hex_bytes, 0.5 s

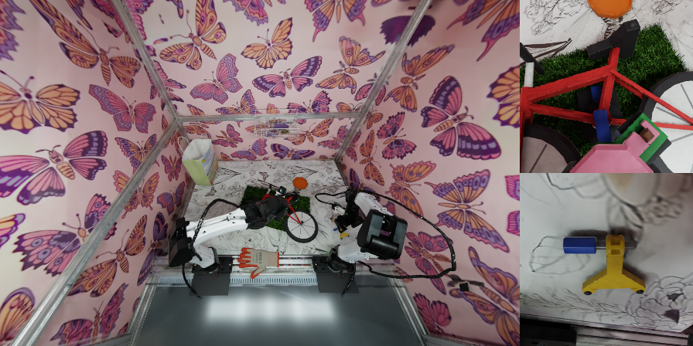R 458 811 273, 11 94 -31, 94 0 33, 80. L 80 666 339, 40 69 60, 83 1 -56, 40. Camera 883, -1 77 64, 100 2 0

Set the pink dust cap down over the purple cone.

8008028017FB806809221800800800800800800FFF
